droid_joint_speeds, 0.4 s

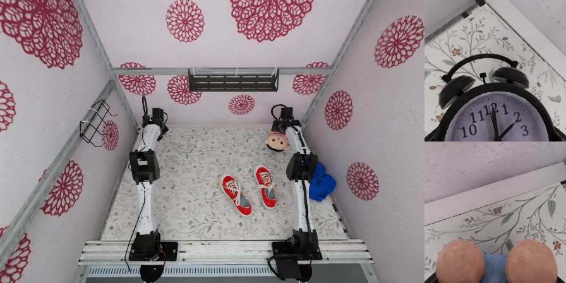R joints -5 159 155 -46 11 12, 664 -389 82, 62 -24 -74, -35 -94 2, 74. L joints 4 147 138 -49 -20 -39, 609 401 90, 48 37 -80, 71 -69 11, 83. Camera -122 57 890, 64 0 -77, 0 -100 0

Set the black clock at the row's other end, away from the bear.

[0.01, -0.04, -0.11, 0.07, 0.02, 0.00, 0.64, 0.06, 0.19, 0.23, -0.02, 0.04, 0.07, 0.55]
